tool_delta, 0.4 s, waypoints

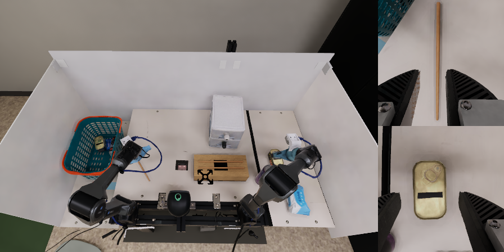R 490 929 448, -1 91 41, 100 0 2, 71. L -273 934 431, -19 94 27, 82 0 57, 29. Camera 1178, 0 83 56, 100 0 0

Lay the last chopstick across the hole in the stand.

R500500500500500500501 L479503587500501501501
